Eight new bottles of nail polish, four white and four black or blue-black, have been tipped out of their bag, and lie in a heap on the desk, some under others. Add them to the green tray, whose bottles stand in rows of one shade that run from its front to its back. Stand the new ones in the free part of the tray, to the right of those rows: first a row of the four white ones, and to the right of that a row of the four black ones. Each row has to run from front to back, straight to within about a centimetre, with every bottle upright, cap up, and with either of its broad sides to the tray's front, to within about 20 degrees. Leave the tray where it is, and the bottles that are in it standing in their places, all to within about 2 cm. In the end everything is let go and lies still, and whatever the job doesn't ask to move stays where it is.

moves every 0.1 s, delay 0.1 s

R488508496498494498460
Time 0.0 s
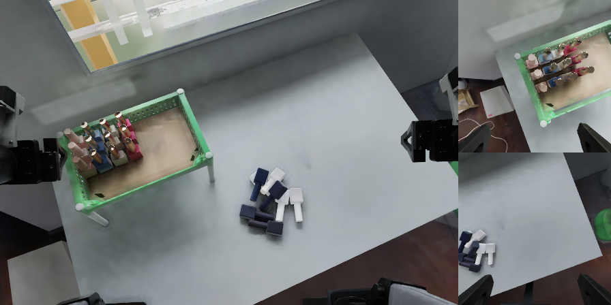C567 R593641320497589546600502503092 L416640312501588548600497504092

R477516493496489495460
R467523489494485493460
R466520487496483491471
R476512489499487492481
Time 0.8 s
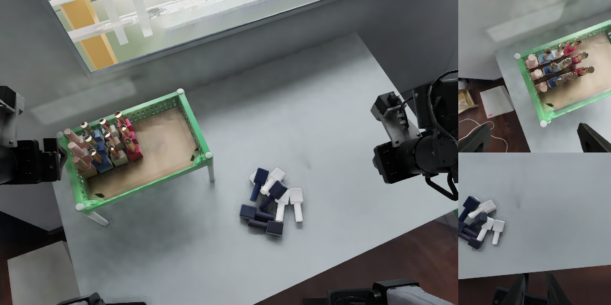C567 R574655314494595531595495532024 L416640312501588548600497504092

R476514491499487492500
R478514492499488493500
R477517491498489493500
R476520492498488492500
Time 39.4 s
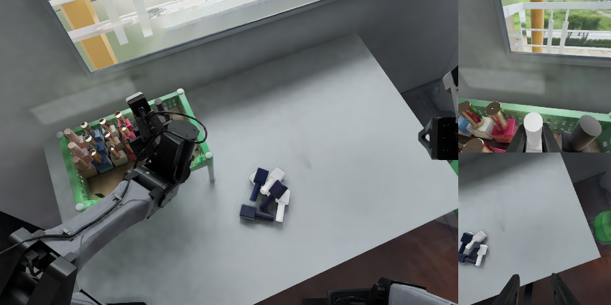C567 R593639320497588548600501503035 L450667349451527583586500551016

L501501500500500500521
L501501500500500500521
L501501500500500500516
L501502500
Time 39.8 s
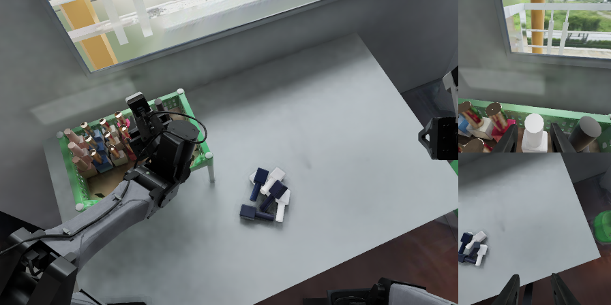C567 R593639320497588548600501503035 L450667349451527583586499551035

L501502500
L501502500
L506487492
L512472483499501500500
L520458473498503500500
L529442467500505499500
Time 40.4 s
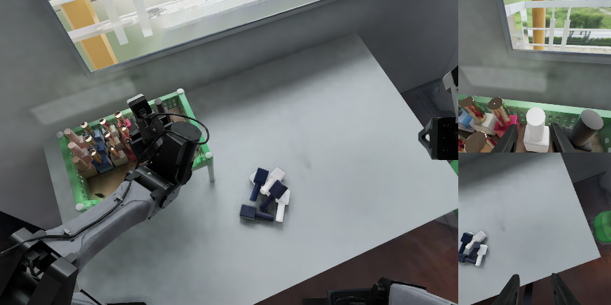C567 R593639320497588548600501503035 L451667347451528582586501551036

L532450465500508498500
L530470464497510498500
L528489465494511500500
L529496466493512499500
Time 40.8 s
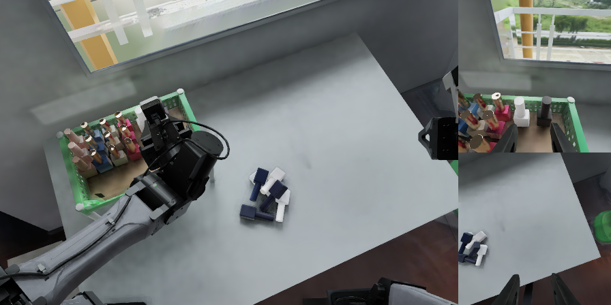C567 R593639320497588548600501503035 L465655337462529588591498541036

L531496466494513498500
L531496466494514496500
L532498466494515495500
L533502467494516495500
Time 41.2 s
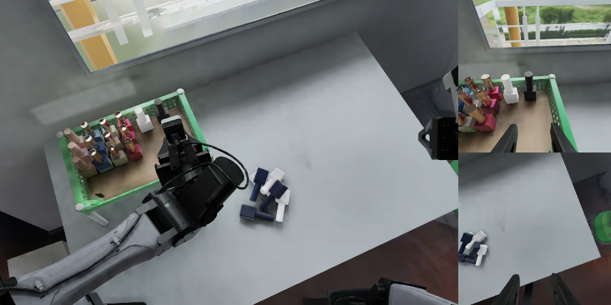C567 R593639320497588548600501503035 L474656329472533590595499530036

L533506467493517495500
L532511467492517495500
L531516468492518496500
L530517470492517496500
